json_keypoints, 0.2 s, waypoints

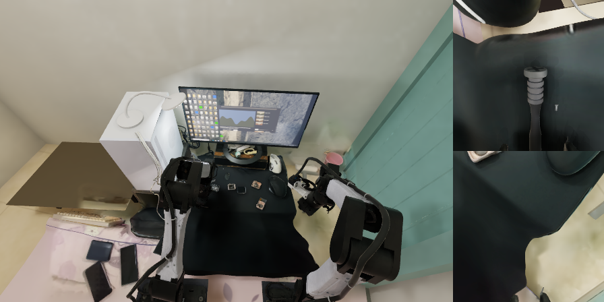R 312 -260 154, 20 16 -97, 63 -77 0, 12. L 373 173 22, -13 21 -97, 96 -22 -18, 33. Camera -41 24 930, 63 3 -78, 3 -100 -1
{"right": {"points": [288.5, -279.7, 269.9, 302.3, -247.8, 153.9, 322.7, -272.6, 154.0]}, "left": {"points": [389.3, 147.8, 138.0, 398.8, 167.6, 17.1, 348.2, 179.0, 26.5]}}

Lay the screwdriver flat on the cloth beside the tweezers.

{"right": {"points": [288.5, -279.7, 269.6, 302.4, -248.0, 153.7, 322.3, -272.2, 153.7]}, "left": {"points": [385.5, 150.9, 134.8, 392.6, 172.5, 14.2, 343.2, 183.5, 24.3]}}
